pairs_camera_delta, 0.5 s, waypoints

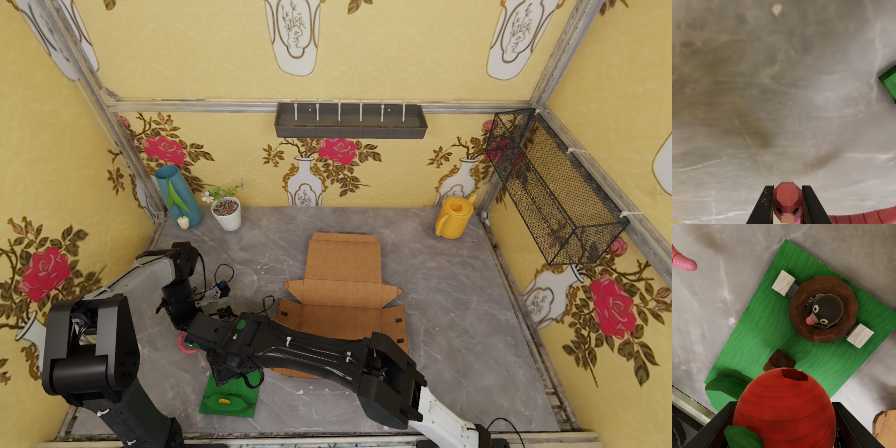R -225 323 728, -30 53 79, 85 -22 48, 57. L -380 262 823, -13 75 65, 64 56 -53, 15. Camera 845, 1 -66 -75

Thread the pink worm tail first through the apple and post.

R: position x=-14 y=+1 z=+3 rotation rx=+2.5 ry=+0.5 rz=+1.3 grip=-17 | L: position x=-10 y=+1 z=-14 rotation rx=+1.6 ry=+0.2 rz=+2.3 grip=-15
